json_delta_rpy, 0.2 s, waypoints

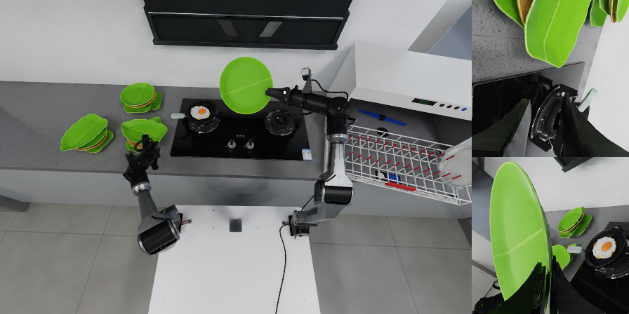R 352 -114 379, 47 87 -14, 55 -41 -73, 4. L 283 361 121, 82 4 -57, 56 12 82, 26. Camera -177 6 865, 48 0 -88, 1 -100 1

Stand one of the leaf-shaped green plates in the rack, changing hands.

{"right": {"position": {"x": -11.0, "y": -26.8, "z": 30.8}, "rotation": {"roll": 1.2, "pitch": -7.0, "yaw": -3.5}, "grip": 0.00}, "left": {"position": {"x": -2.8, "y": 25.0, "z": -35.8}, "rotation": {"roll": -5.9, "pitch": 1.8, "yaw": 5.0}}}
